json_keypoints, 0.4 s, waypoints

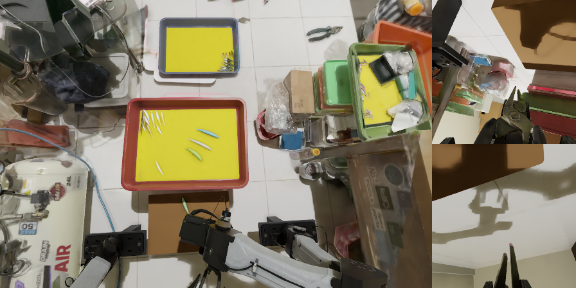R -30 -44 278, -61 7 -79, -28 -95 13, 21. L -90 -20 311, 59 -43 -69, 37 90 -24, 76. Camera 218 -35 912, 17 -4 -98, -5 -100 3
{"right": {"points": [43.4, -52.4, 372.5, -24.2, -23.9, 275.3, -35.9, -63.2, 280.7]}, "left": {"points": [-160.8, 31.0, 393.6, -72.8, 22.5, 299.4, -107.9, -63.2, 322.8]}}

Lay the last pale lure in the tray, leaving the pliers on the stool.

{"right": {"points": [43.5, -51.6, 372.7, -25.2, -26.8, 275.8, -35.0, -60.3, 280.6]}, "left": {"points": [-149.0, 28.6, 390.3, -60.9, 18.3, 296.7, -95.7, -66.1, 320.8]}}
